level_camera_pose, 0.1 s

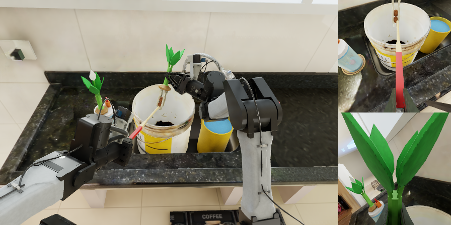R 14 456 646, -87 -16 47, 35 48 81, 16. L -105 514 380, 34 58 74, 91 0 -42, 10. Camera 702, 3 71 70, 100 -4 0
R504614412413484547535548581016 L474628345534558574591500458010

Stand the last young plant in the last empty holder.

R504614412413484547535548581014 L474629347533558574591500459000
